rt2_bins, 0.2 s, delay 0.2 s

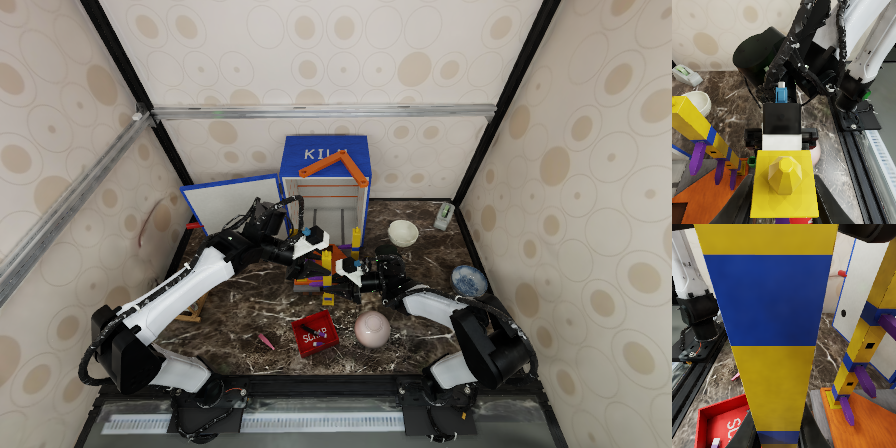R 232 -16 190, 1 98 -17, 100 -1 2, 22. L 230 -11 298, -3 -88 -47, -100 4 0, 39. Camera -145 -36 907, 64 0 -77, -1 -100 0

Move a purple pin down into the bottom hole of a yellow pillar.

0 128 128 128 128 128 128 255 130 149 138 128 128 129 148
